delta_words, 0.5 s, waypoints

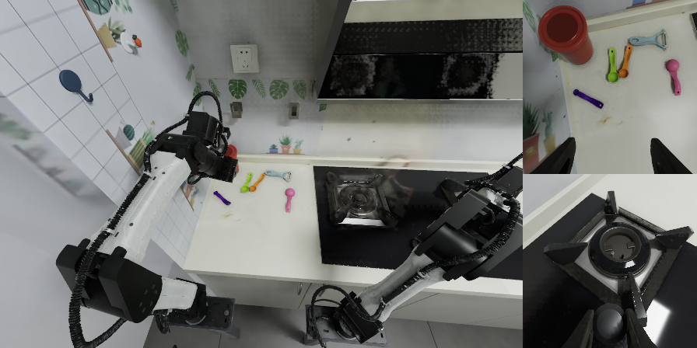R 685 595 375, 66 65 38, 51 0 -86, 30. L -136 476 435, 16 85 51, 95 0 -30, 67. Camera 718, -3 75 66, 100 4 0

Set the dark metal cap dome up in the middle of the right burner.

R right 64 down 39 away 10 tipnear 1 tipleft 2 close 30 L right 0 tipaway 0 open 1
